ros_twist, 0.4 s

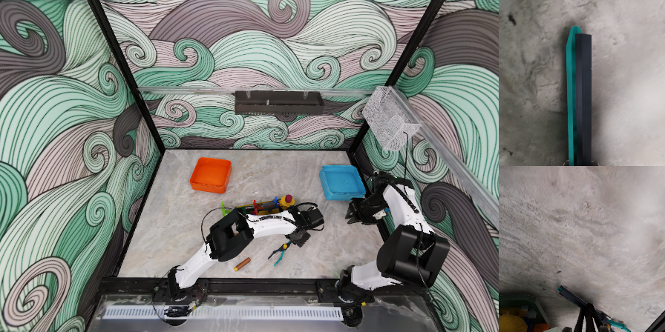R 226 -343 137, 1 28 -96, -99 -11 -4, 18. L 203 -146 14, 17 -17 -97, -72 -70 -1, 12. Camera -135 54 887, 65 0 -76, 1 -100 1

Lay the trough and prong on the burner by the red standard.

right_twist: {linear: {x: -0.003, y: 0.015, z: -0.002}, angular: {x: 0.02, y: -0.05, z: 0.11}}
right_gripper: {position: 0.041}
left_twist: {linear: {x: -0.001, y: 0.002, z: 0.026}, angular: {x: 0.00, y: 0.00, z: 0.00}}
left_gripper: {position: 0.000}
